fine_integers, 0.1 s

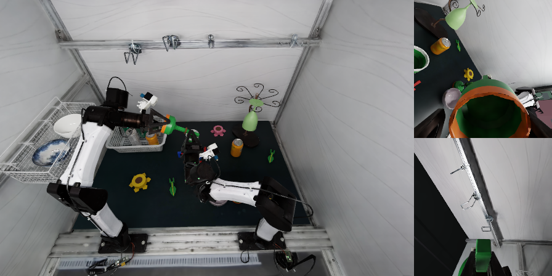R 315 -3 381, 95 6 31, 26 37 -89, 12. L 331 93 418, 11 -94 -31, -48 -32 82, 88. Camera -135 -60 882, 65 -1 -76, -2 -100 0
31458,-250,38055,-7869,10604,-9818,1180,33056,9339,41793,18673,-4003,4390,8764

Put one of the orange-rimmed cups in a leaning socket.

31458,-250,38055,-7869,10604,-9818,0,32827,8701,42165,18562,-4136,4740,8860
